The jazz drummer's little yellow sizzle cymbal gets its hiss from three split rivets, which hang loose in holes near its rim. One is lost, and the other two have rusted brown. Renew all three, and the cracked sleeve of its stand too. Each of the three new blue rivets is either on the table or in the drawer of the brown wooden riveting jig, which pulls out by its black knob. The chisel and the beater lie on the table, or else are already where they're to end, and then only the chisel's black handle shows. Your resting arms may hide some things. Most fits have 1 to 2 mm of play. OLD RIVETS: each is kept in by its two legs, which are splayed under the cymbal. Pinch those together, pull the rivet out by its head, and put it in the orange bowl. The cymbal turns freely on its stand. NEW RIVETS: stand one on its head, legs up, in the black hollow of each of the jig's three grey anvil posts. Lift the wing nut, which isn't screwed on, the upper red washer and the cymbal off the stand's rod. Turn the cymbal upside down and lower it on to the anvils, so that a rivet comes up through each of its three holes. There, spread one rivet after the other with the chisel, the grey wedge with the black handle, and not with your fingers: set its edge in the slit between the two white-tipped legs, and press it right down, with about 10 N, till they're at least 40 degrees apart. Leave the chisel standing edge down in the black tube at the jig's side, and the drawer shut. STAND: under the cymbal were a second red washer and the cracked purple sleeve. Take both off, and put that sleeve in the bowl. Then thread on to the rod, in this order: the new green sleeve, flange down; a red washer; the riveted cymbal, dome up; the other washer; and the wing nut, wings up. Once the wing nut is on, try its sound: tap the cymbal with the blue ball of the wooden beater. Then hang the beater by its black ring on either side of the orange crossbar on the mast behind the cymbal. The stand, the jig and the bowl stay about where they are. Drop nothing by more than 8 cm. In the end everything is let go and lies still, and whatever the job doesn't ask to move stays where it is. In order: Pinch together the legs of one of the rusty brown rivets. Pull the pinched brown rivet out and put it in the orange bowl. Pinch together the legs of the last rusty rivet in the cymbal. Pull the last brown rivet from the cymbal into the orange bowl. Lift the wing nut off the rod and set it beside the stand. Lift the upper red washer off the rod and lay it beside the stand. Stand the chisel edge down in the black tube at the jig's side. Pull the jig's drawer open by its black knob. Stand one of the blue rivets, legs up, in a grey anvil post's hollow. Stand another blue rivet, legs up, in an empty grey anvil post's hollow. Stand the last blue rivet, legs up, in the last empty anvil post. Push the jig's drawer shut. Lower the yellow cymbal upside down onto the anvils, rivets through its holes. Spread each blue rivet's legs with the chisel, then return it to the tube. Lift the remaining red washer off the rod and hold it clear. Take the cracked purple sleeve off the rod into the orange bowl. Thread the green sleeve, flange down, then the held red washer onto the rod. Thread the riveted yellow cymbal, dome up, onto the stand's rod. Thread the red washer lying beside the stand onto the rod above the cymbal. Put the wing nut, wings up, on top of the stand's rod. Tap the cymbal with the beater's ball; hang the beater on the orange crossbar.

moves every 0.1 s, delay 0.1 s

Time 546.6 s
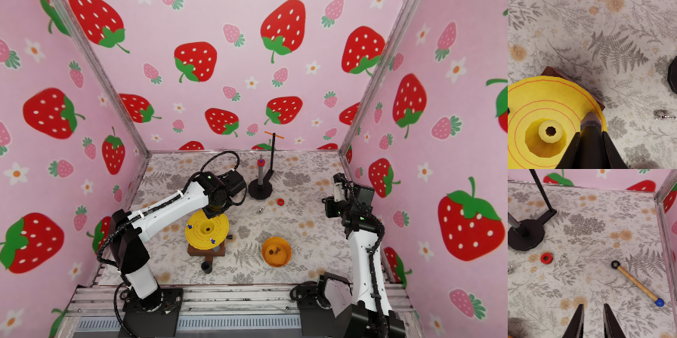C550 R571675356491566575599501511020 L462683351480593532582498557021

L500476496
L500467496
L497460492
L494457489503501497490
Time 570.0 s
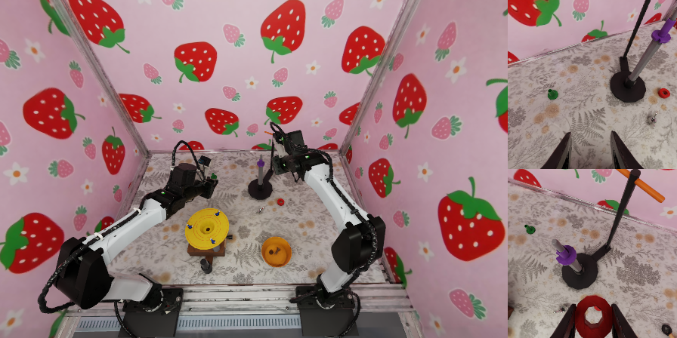C550 R525660388477573564594500533034 L459671378537557573590498456038

R526499486507504502500 L533483520507502496500
R532506480505505502500 L540482523507503496500
R525501485505503502500 L533485517506502496500
R524499486506503502500 L532486517506502497495
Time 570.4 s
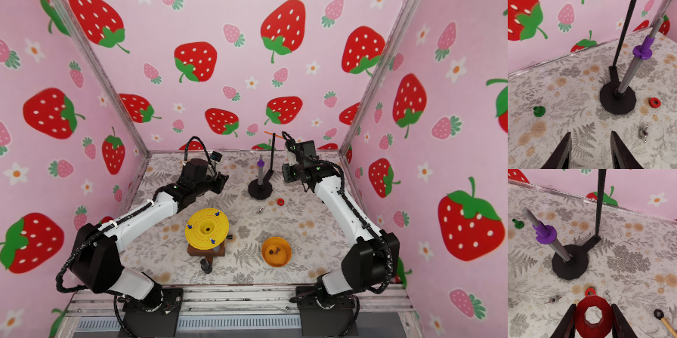C550 R536663381481572567596500527034 L472669383543553573587498450038

R525502485506503502500 L533486517506502497495
R531508478505504501500 L540485521506504496500
R524504484504503501500 L533487516506503497500
R522502485505502501500 L532488516505503497500
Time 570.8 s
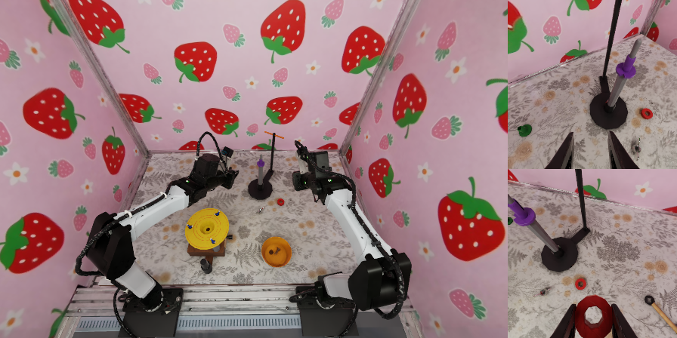C550 R544666375484571569597500523034 L481668387546551572585498447033

R524504484505502501500 L535487516506504497500
R531511478504503501500 L543486519506505497500
R523506483504502501500 L535490514505504498500
R522505484504501501500 L532491512505504498500
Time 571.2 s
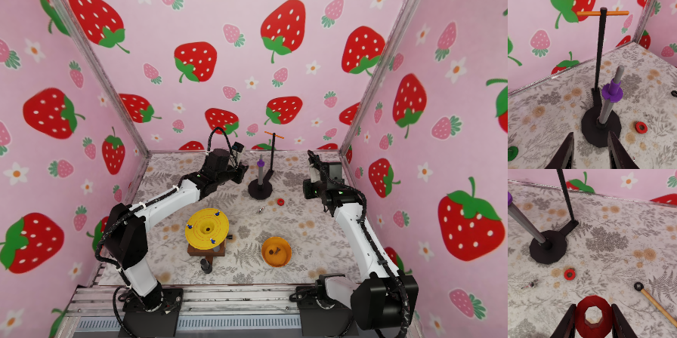C550 R555669368488570571599500516034 L493665393551547572582499443033

R522506484504501501500 L529491512505504498500
R526510481503502501500 L531490513505505498500
R522508483503501500500 L529492511504505498500
R515506487503499500500 L520495506503503499500
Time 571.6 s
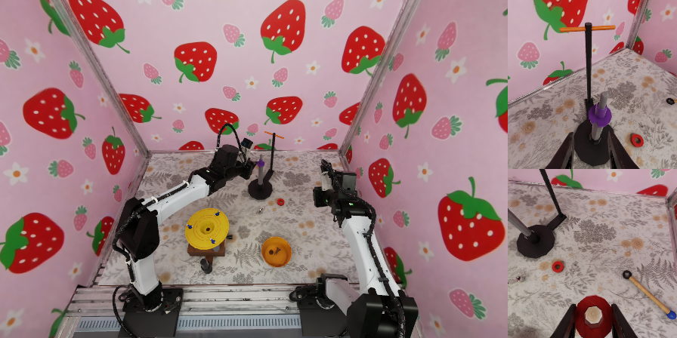C550 R562671363491569572599500512034 L499664397554545571580499440033

R511506489503499501500 L512497502
R509506490 L507498500
R507504492 L506499501
R505502495503498500500 L505499501
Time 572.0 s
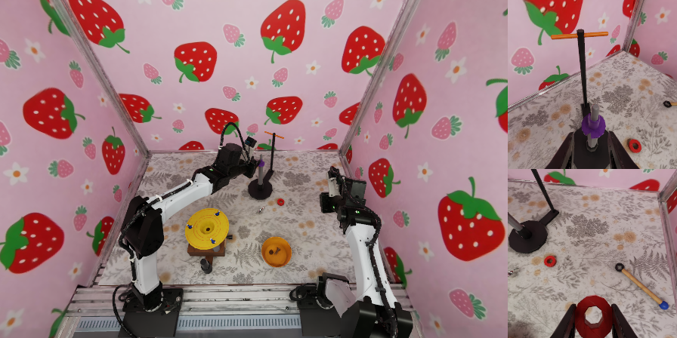C550 R568673359492568573599500510034 L502663397556544571579499438033

R504502495 L505499501
R504503495502499500500 L505499501
R505503495 L503499501
R505504495 L501498502
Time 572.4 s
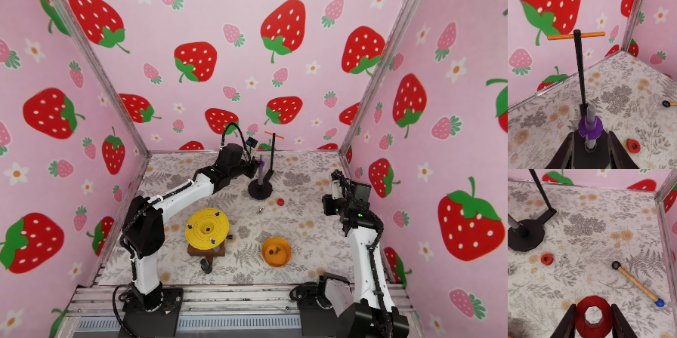C550 R570674357492567574599500510034 L503663397556544570578499438033

R502503496 L500498502
R500502498 L499498502
R497501499 L499498502
R498501499
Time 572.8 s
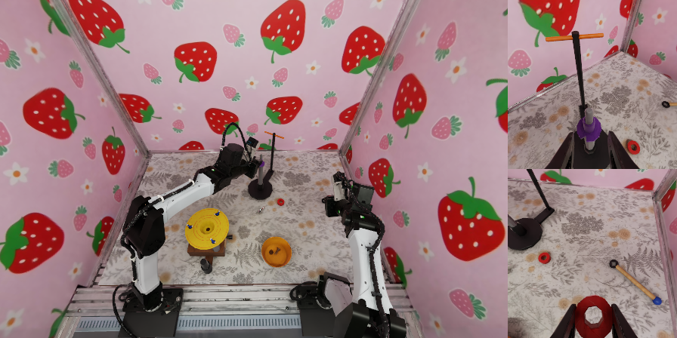C550 R571675356493567574599500510034 L504663397557543570578500437033

R498501499
R498501499
hold
hold
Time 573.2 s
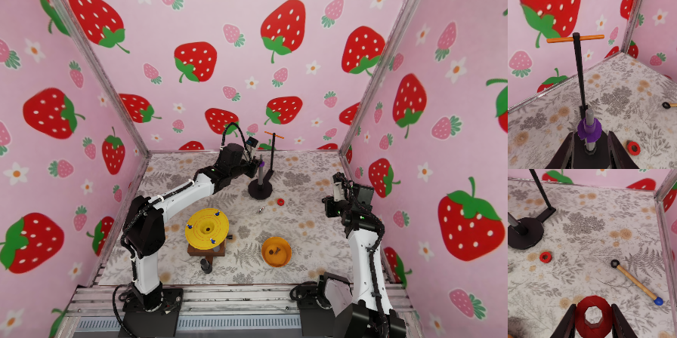C550 R571675356492567574599500511034 L504663397556543571578500438033

hold
hold
hold
hold
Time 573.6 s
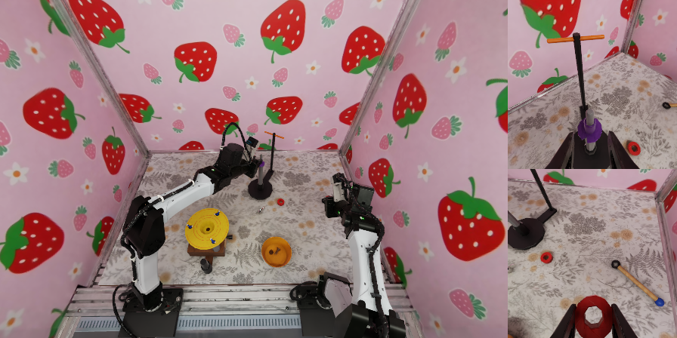C550 R571675356491566574599500511034 L504663397556543571578500438033

hold
L504507504
L507511508501500499500
L507513509
